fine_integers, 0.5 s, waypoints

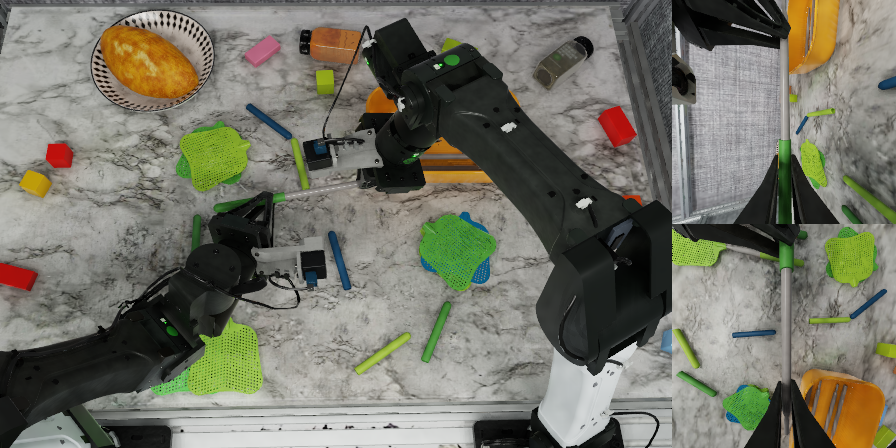R 342 -61 144, -2 35 -94, 98 19 5, 8. L 310 74 137, 89 -35 -28, -31 -5 -95, 12. Camera 6 -4 850, 36 -2 -93, -2 -100 2
34206,-6083,14365,-18262,-22210,-3767,844,31044,7357,13735,-13306,16530,-13878,1230

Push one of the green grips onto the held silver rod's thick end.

34114,-5302,14341,-18427,-22226,-3697,0,30993,7476,13539,-13331,16569,-13774,880
